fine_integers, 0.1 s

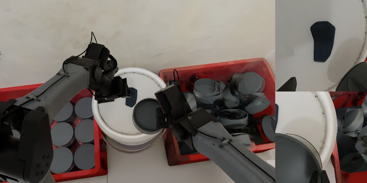R 287 -109 76, 45 5 -89, 0 -100 -5, 8. L 360 55 67, 5 -45 -89, 3 -89 45, 71. Camera 60 -4 718, 44 0 -90, -1 -100 0
28661,-10892,7554,-30059,202,-7201,754,35955,5534,6717,26691,534,586,7147

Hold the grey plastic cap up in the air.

30658,-8752,7204,-28250,1232,-7100,202,32815,6183,9891,22214,-228,583,7240
